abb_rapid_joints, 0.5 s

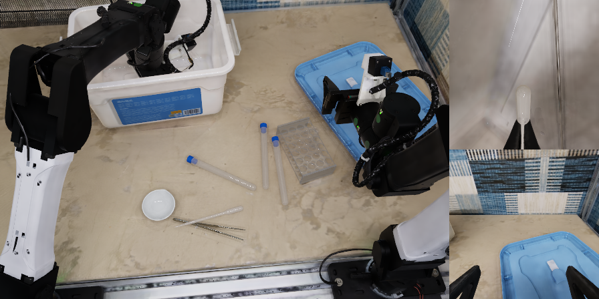R joints -2 88 12 70 -4 2, 368 -305 126, 99 4 -12, 3 -100 -3, 94. L joints -25 138 120 -54 -20 39, 508 124 41, 38 18 -91, -80 -43 -42, 4. Camera -119 -1 714, 51 -5 -86, -9 -100 0
T_ROB_R: MoveAbsJ [-1.9,88.0,11.7,70.5,-4.0,1.5], vmax, fine, tool0;
T_ROB_R: g_MoveTo 94.0;
T_ROB_L: MoveAbsJ [-24.8,138.3,119.9,-54.0,-19.5,39.2], vmax, fine, tool0;
T_ROB_L: g_MoveTo 4.2;

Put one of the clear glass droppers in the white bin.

T_ROB_L: MoveAbsJ [-24.6,140.4,119.9,-53.3,-19.3,39.3], vmax, fine, tool0;
T_ROB_L: g_MoveTo 0.0;
